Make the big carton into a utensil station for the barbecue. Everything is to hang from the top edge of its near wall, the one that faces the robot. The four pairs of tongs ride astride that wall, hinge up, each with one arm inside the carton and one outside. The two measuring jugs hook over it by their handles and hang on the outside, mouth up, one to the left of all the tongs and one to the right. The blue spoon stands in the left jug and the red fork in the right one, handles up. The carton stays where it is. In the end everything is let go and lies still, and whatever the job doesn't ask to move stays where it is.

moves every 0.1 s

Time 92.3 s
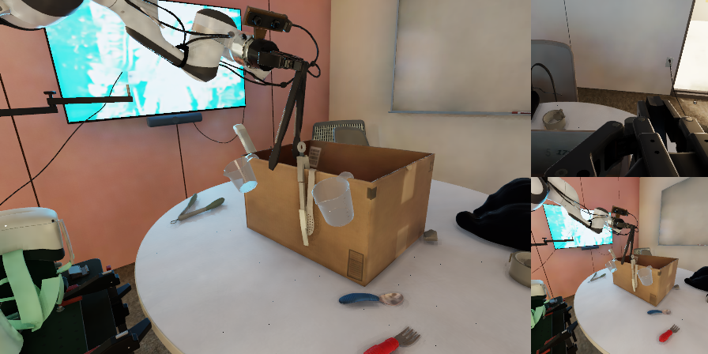C517 R522489426563529428425498433020e406457381

R493551511
R494542510
R494543510
R494545510
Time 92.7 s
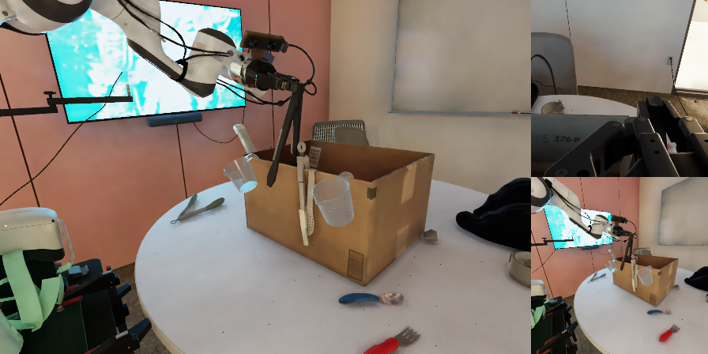C517 R520501428564528428426498433020e406459383

R493550511
R494543509
R494544510
R493546510
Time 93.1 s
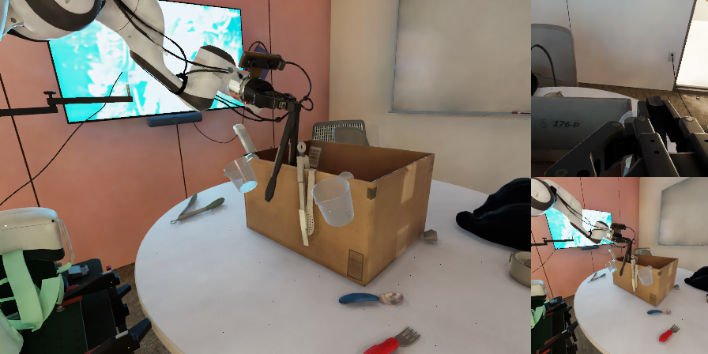C517 R518514431565527429426498433020e407462386

R492551511503499501490
R493543509
R493542509
R494539508
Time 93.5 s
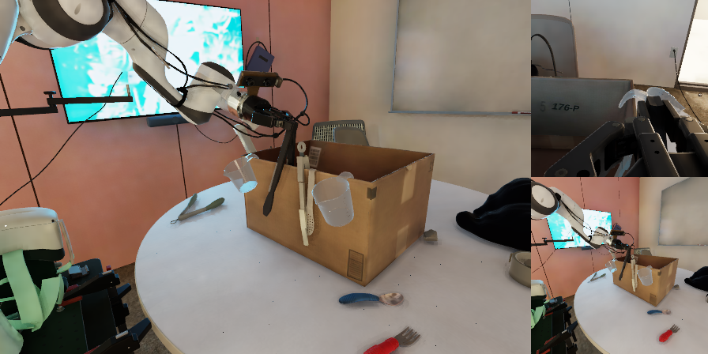C517 R516525433565527429427498432020e408465389

R494537508503500501490
R494534507503500501490
R496527506503500501490
R496524505503500501490
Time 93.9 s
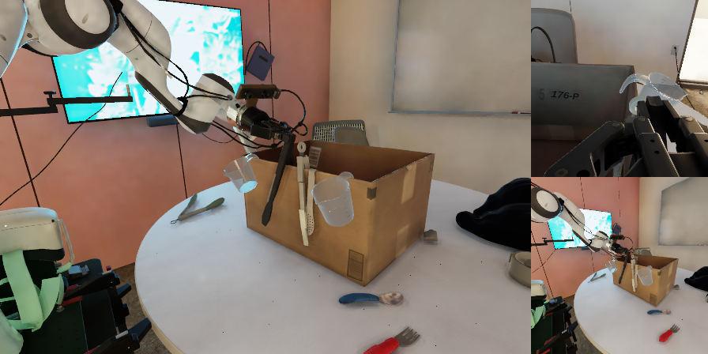C517 R515533435565527429427498432020e408467391

R497521505503500502490
R497520505503500502490
R497519504503501502490
R497519504503501501490
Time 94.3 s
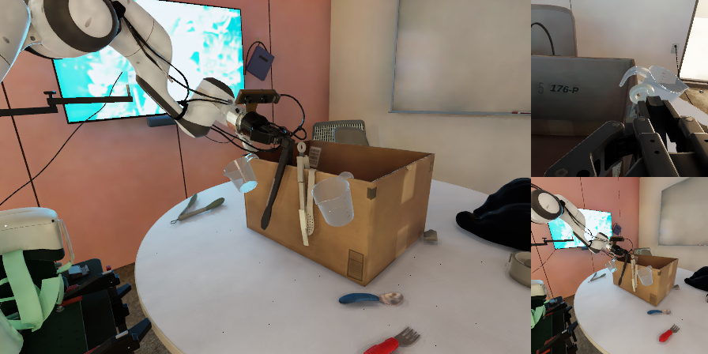C517 R514535435565527429427498432020e409468392

R497519505503501501490
R497519505503500501490
R497516505503500501490
R498513504503501501527
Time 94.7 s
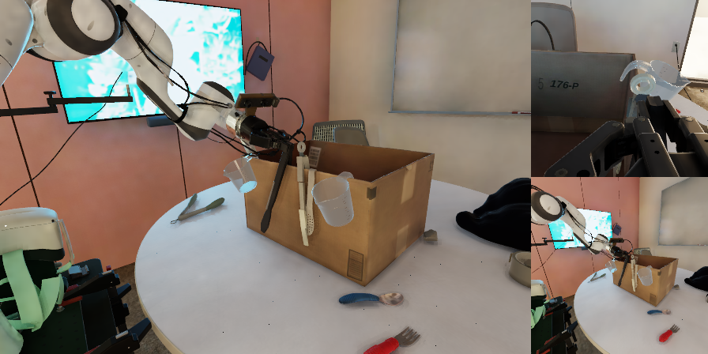C517 R514538436566527430427498431020e409469393

R498511503503501501527
R499510503503501502527
R499510503503501502517
R499510503503501502508
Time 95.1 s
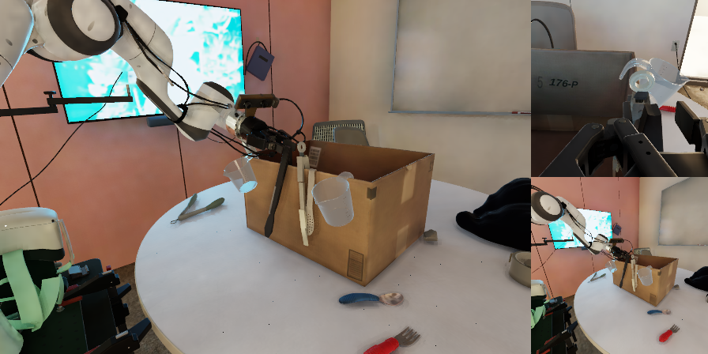C517 R514539436565527429427498432047e409470393

R500508503
R501506503
R501503502
R502502501
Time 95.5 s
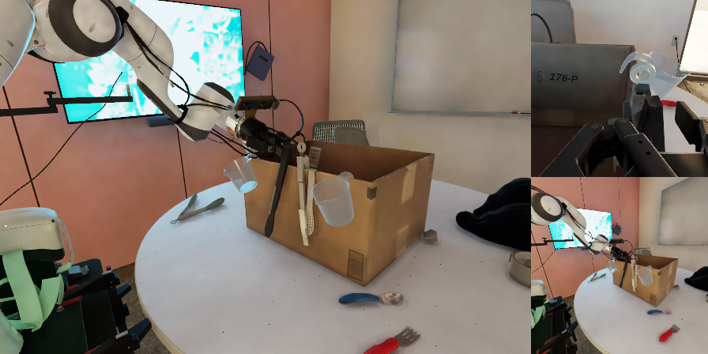C517 R513541437565530430427499432047e409470393

hold
hold
hold
hold
